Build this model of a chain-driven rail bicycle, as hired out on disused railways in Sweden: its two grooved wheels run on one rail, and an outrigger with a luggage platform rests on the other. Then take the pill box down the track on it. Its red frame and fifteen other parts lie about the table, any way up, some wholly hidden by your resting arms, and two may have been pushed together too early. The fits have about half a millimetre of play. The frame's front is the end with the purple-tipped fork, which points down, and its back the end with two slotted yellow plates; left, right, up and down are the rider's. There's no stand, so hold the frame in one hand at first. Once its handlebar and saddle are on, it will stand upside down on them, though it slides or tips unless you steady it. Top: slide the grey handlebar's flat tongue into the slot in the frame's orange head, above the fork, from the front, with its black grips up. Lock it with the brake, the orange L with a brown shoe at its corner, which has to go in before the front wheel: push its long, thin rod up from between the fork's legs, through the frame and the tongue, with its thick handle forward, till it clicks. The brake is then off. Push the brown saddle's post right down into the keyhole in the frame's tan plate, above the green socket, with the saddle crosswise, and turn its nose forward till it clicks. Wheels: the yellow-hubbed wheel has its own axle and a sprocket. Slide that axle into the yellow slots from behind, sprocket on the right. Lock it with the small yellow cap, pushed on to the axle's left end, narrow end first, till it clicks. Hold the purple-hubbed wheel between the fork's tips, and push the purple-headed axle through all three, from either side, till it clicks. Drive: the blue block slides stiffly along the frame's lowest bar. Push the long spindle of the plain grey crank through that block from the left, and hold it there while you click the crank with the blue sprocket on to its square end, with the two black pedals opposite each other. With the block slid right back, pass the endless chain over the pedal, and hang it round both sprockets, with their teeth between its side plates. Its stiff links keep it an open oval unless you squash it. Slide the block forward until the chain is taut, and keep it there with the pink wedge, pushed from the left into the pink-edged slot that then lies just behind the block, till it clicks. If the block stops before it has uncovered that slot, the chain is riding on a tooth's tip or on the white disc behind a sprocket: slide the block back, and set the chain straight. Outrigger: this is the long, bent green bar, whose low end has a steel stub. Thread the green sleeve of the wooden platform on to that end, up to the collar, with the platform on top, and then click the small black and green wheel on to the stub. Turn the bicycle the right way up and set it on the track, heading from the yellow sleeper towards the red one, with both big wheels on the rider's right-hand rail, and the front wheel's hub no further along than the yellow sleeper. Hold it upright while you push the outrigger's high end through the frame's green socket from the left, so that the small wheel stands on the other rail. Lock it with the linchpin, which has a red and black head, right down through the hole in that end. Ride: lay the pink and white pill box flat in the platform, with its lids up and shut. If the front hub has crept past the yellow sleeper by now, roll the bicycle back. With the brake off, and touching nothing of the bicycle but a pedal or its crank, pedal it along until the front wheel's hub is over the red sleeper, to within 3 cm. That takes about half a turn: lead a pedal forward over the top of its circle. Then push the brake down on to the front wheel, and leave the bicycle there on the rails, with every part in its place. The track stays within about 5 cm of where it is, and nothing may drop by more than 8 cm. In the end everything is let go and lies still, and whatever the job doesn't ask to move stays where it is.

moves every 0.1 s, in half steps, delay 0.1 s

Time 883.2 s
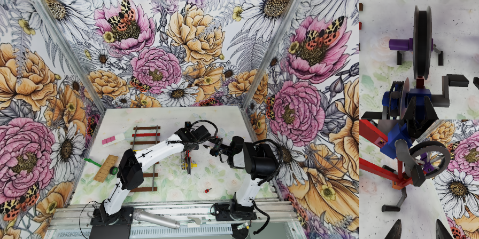C550 R545698367415517550522425562040 L518687358498586551600500503010

R580538568434586517500 L499448498
R584538563439586520495 L500432500503500497491
R587536558441586519495 L501418502507500494491
R592534551445588520495 L518416520517500479491
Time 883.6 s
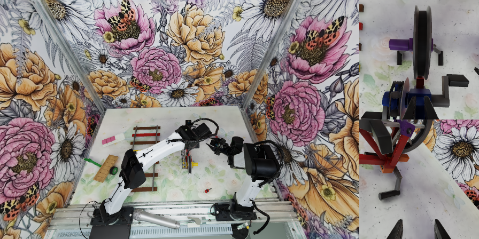C550 R552703373430529565548452573036 L519683358498587549600500503010

R595532548450590521500 L533422539526502466491
R598528543454592520500 L544422557540504448491
R601528538458590521500 L553398567555506432491
R599522530464588520500 L549352568569506416491
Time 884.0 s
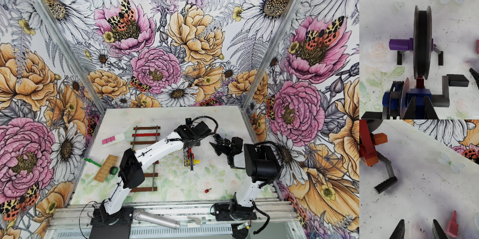C550 R560709376447541574574480564033 L521685362505584554600492503010

R598518526470586518500 L553308569580506403491
R588510522476576512500 L539290562589506396491
R580504521485566506500 L520278546591506398491
R565494520493550498500 L494286524592504400491
